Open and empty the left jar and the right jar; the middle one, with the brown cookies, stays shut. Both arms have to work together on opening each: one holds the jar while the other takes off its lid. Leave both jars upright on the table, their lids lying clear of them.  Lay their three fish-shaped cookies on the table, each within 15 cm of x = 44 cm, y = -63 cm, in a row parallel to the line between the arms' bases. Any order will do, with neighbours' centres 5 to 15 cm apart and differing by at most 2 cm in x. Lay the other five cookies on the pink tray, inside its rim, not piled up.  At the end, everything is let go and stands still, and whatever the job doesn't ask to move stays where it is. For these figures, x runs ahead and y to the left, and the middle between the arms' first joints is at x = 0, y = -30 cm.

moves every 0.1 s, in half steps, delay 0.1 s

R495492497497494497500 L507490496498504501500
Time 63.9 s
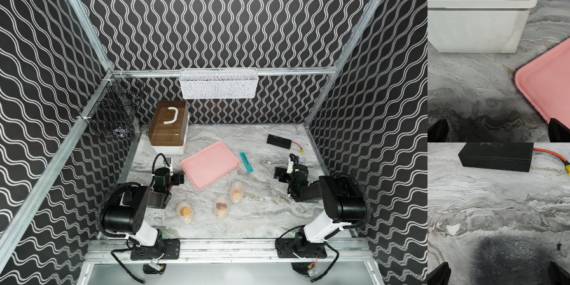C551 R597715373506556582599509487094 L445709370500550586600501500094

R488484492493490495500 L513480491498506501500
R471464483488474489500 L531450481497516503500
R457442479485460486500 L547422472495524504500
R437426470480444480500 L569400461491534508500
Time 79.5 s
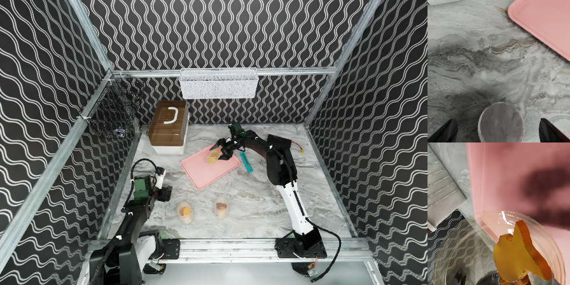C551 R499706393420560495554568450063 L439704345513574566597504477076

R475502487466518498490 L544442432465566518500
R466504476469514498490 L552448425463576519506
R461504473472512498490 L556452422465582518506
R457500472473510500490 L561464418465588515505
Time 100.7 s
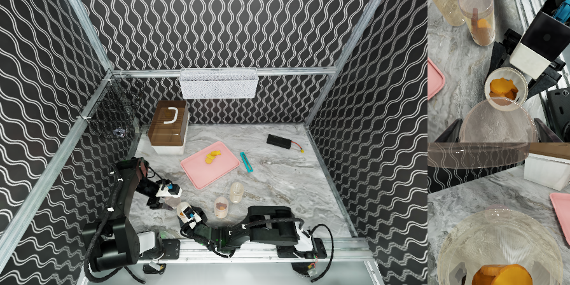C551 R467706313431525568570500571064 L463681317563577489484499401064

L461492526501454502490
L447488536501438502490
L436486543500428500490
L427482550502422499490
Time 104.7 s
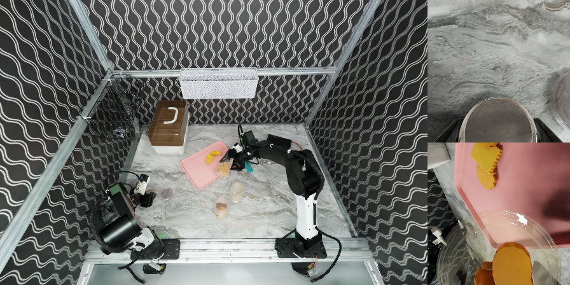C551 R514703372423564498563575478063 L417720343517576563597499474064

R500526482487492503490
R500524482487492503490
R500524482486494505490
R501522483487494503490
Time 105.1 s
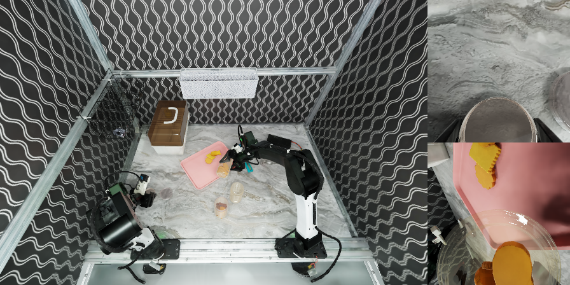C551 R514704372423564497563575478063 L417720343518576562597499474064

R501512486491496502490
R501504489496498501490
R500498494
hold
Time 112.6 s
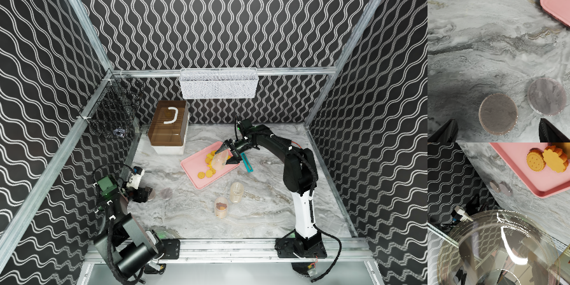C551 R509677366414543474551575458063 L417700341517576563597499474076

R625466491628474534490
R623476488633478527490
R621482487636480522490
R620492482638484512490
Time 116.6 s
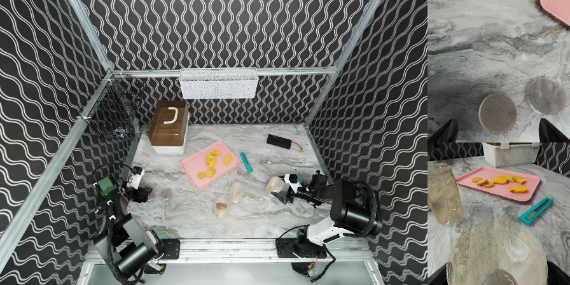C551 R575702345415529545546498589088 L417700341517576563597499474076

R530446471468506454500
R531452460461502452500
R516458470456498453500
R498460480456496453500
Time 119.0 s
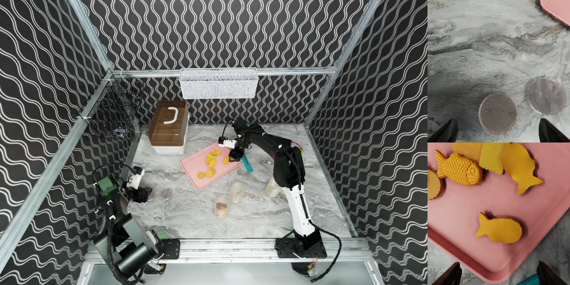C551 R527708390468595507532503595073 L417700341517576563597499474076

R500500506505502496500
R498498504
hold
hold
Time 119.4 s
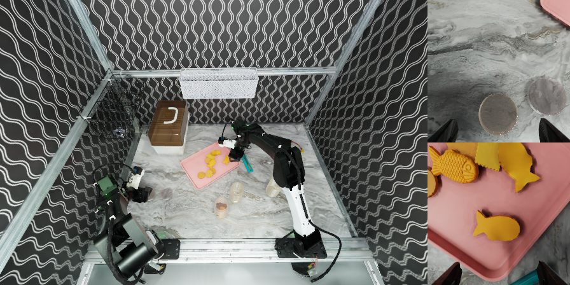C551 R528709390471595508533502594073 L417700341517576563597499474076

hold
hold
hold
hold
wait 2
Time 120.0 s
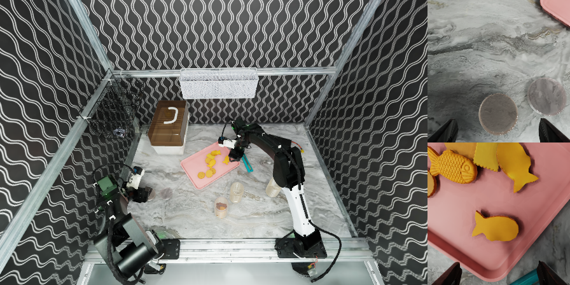C551 R527709390471595509533501594073 L417700341517576563597499474076

hold
hold
R499502498500508500500
R497502500500516500500
R496504501501536502500
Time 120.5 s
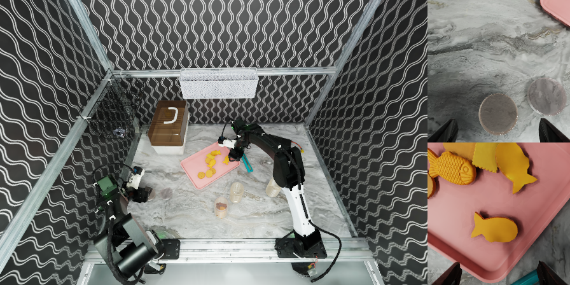C551 R527709390471595510534501594073 L417700341517576563597499474076

R494498505505554503500
R492490512510576505495
R489474523517592507495
R486464533521602508490
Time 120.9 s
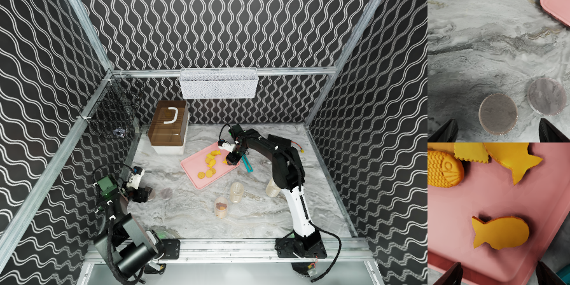C551 R526715388476596513556503583070 L417700341517576563597499474076

R489466536524608509492
R493470535521612508491
R499476533519614507495
R501478531519614507493
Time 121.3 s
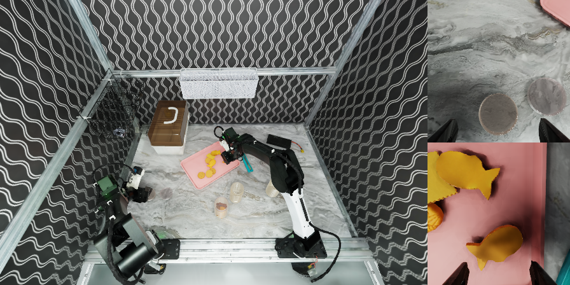C551 R522714389486595529588499548058 L417700341517576563597499474076

R502482533519614507500
R507498529517608504493
R516520518508600501500
R525538507505580496500
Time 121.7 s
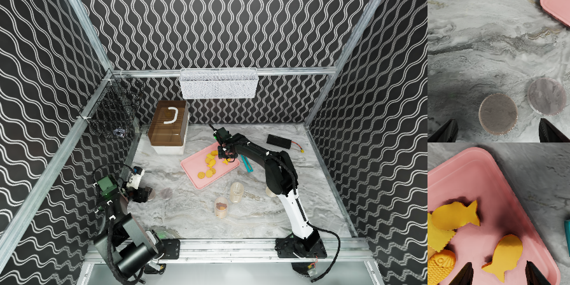C551 R517711393498591542600502500049 L417700341517576563597499474076

R528542505503562495500
R528540502502540493500
R522538504503526492500
R517532507505514493500
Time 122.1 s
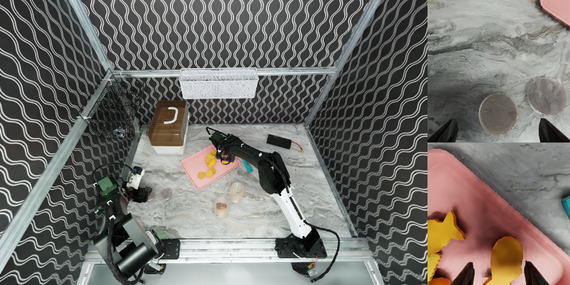C551 R519717393509591540596502473048 L417700341517576563597499474076

R515530508505510493500
R514528507505506493500
R512530505503504492500
R514528504502504490500
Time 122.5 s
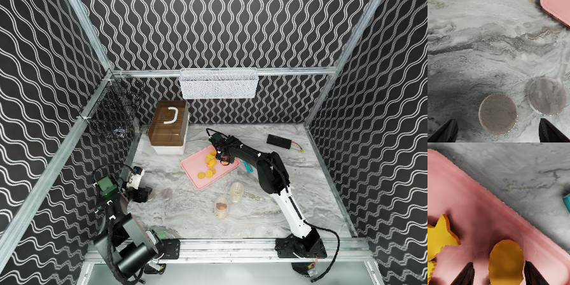C551 R519719394510591541595503470048 L417700341517576563597499474076

R512526505502504490500
R514522504502504490500
R512518505503504492500
R514514507503504492495
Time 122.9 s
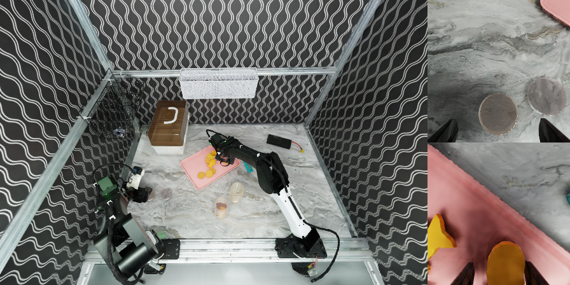C551 R519720394511591540595502470048 L417700341517576563597499474076

R512514505503502492495
R513514502502502493495
R510512502
R506508500
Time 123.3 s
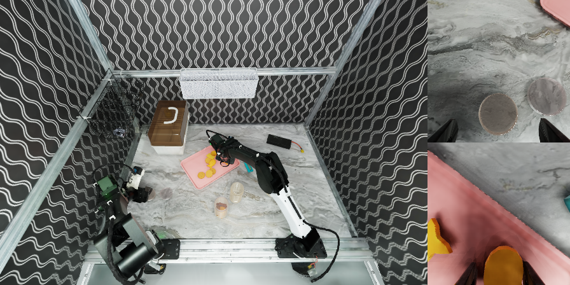C551 R520721394513590542595501469042 L417700341517576563597499474076

R504508499
R504508499
R503508497
R503506497497500500495
R503506497497500500495
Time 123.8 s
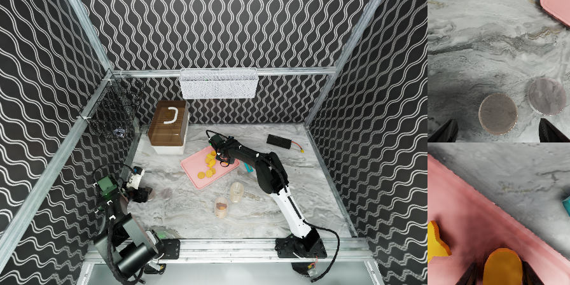C551 R520721395514589543595501468041 L417700341517576563597499474076

R505506496497500500491
R503506495497500500493
R503506495
R502506493
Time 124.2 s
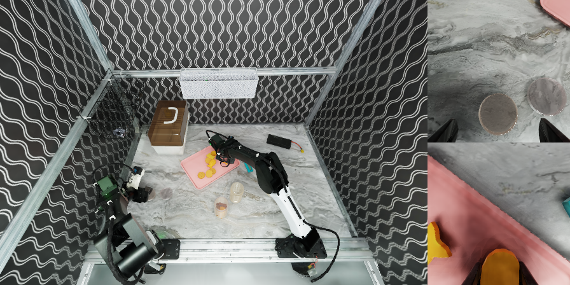C551 R520721395514589543595501468034 L417700341517576563597499474076

R502506493
R502506493
R502506493497500500495
R502506493497500500505
R502506493
R502506493
R502506493
R502506493
R502506493
R502506493
R501506492
R501506492
R502506493
R502506493
R502506493
R501506492
R501506492
R501506492
R502506493
R502506493
R502506493
R501506492
R501504492
R501500492
R502490493
R502478493
R502458493
R500440494
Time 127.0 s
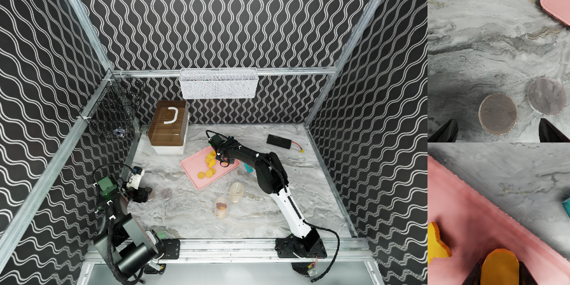C551 R520721395514589543595500468034 L417700341517576563597499474076

R516422494497506503500
R525406502501510504500
R556402504505524506500
R587396506509536508500
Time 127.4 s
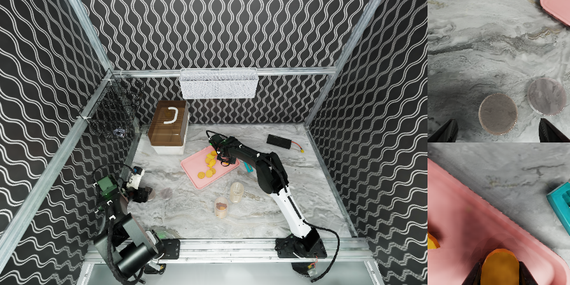C551 R523720392519591537594495467034 L417700341517576563597499474076

R626394507514552509500
R648400506515562508500
R663414507517570507500
R667428505517572504500
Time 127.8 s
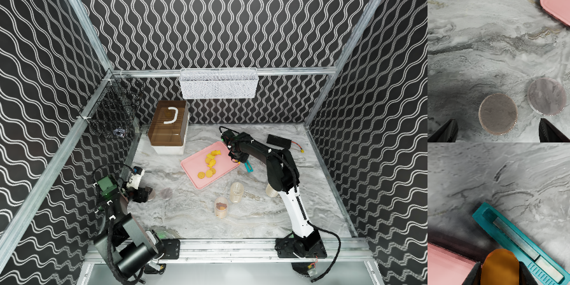C551 R540715391525592531585494448034 L417700341517576563597499474076

R669436501517574504500
R669436498517574501500
R669434498518574500500
R669432498518574500500
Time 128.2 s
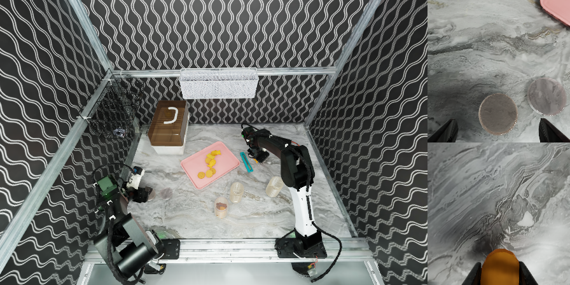C551 R571714390536591518556494417034 L417700341517576563597499474076

R667436497517570498500
R665440494516568497500
R649448494514556495500
R632454499513544494500
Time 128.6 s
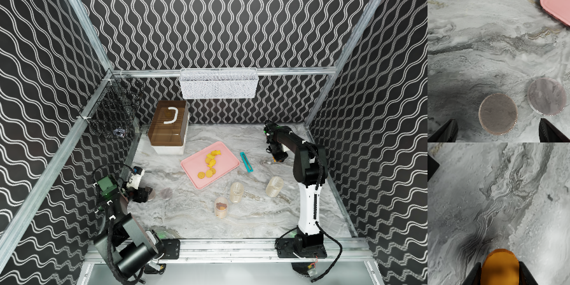C551 R598714389541591504521495402034 L417701341517576563597499474076

R600468505513526494500
R579482508512514495500
R553500512510506494500
R537514512509500495500
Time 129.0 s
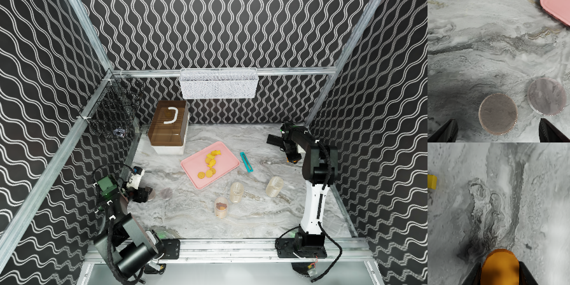C551 R615715388542591499504497400034 L417701341517576563597499474076

R522518516509496495500
R513520518509496495500
R507512520509496495500
R508504522509496495500
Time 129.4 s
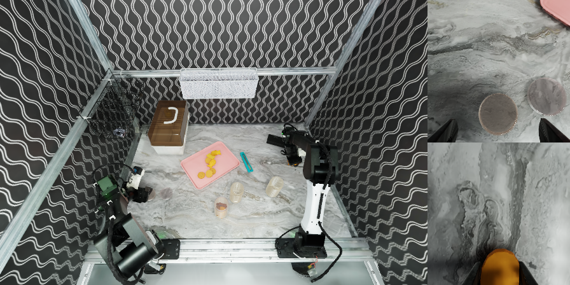C551 R617721387542591499504497400034 L417701341517576563597499474076

R509498519509498495500
R508500515505498496500
R506500510
R505500509
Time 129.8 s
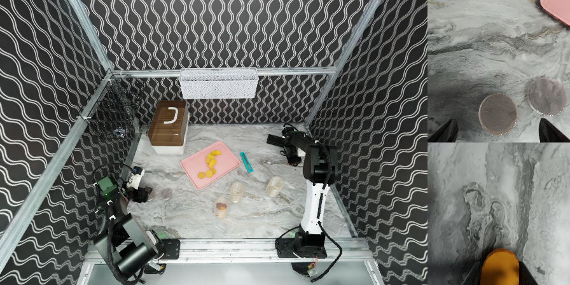C551 R618721388543590501504500400034 L417701341517576563597499474076

R505498509
R505498509
R505498509
R505498509
R504498507
R504498507
R502498506
R501498504
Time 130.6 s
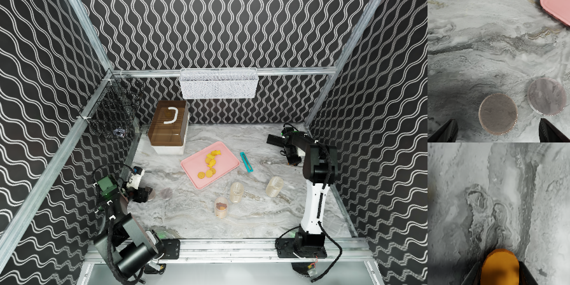C551 R618721389544590502505500400034 L417701341517576563597499474076

hold
hold
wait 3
R500492503503500500514
R500486503503500500513
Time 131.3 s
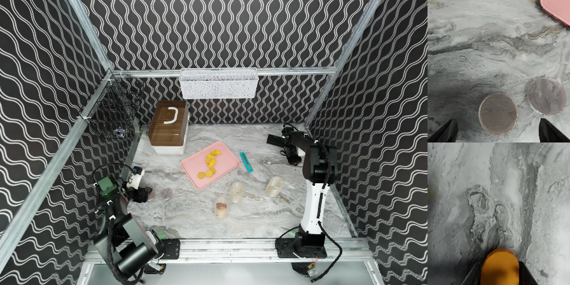C551 R618721389544590502505500400035 L417701341517576563597499474076

R498470501501500502509
R494454500
R483436499501494502500
R472422495500488500500
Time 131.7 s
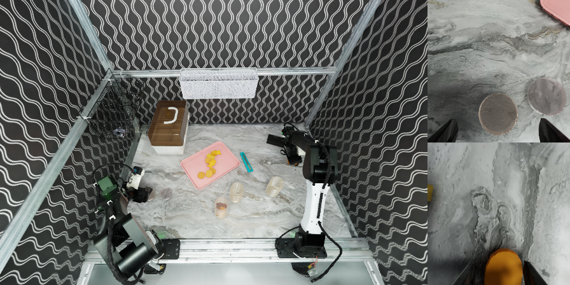C551 R618720390544590503505500400046 L417701341517576563597499474076

R435420490498468501500
R406410492501450502500
R360408495505424503500
R337418493505408503500
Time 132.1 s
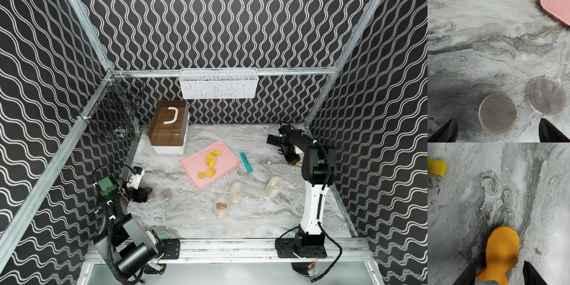C551 R610716389543590506520496402046 L417701341517576563597499474076

R327434497507396505500
R327442503507392505500
R328444504508392506500
R327442506509390508500
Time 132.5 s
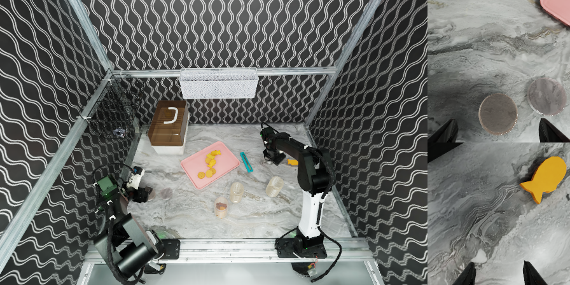C551 R583712386534591523566494425046 L417701341517576563597499474076

R327446506508390509500
R324448503508390509500
R326456501507392508510
R323458501507392508510
